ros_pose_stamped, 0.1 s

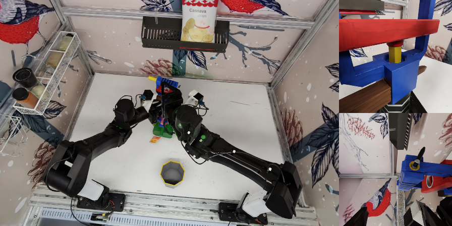R 339 58 384, 90 44 0, 0 -1 -100, 68. L 380 66 244, 59 -80 -9, -80 -60 5, 31. Camera -92 14 935, 53 3 -85, 8 -100 1
right_pose: {position: {x: 0.3390, y: 0.0582, z: 0.3837}, orientation: {x: -0.604, y: 0.370, z: -0.376, w: 0.598}}
right_gripper: {position: 0.0675}
left_pose: {position: {x: 0.3804, y: 0.0656, z: 0.2435}, orientation: {x: 0.668, y: -0.317, z: 0.593, w: 0.319}}
left_gripper: {position: 0.0314}

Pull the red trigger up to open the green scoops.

right_pose: {position: {x: 0.3210, y: 0.0686, z: 0.3852}, orientation: {x: -0.569, y: 0.416, z: -0.416, w: 0.574}}
right_gripper: {position: 0.0682}
left_pose: {position: {x: 0.3440, y: 0.0813, z: 0.2805}, orientation: {x: 0.603, y: -0.364, z: 0.609, w: 0.365}}
left_gripper: {position: 0.0000}
